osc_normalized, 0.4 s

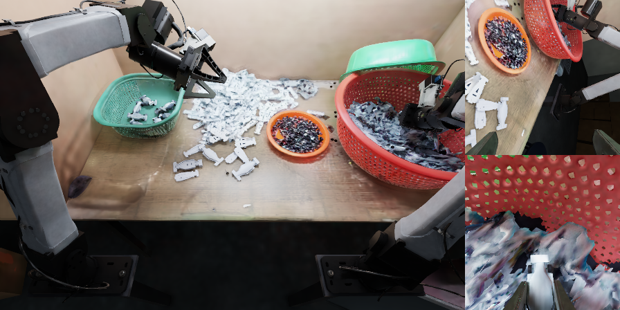R 422 -554 67, 70 -18 -69, -25 -97 0, 25. L 362 26 226, -13 -89 -44, -44 -34 83, 86. Camera -84 -11 549, 60 0 -80, 0 -100 0

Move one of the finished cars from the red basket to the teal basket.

[-0.001, -0.003, -0.084, 0.019, 0.038, 0.006, 0.61, 0.000, 0.000, 0.000, 0.000, 0.000, 0.000, -0.88]
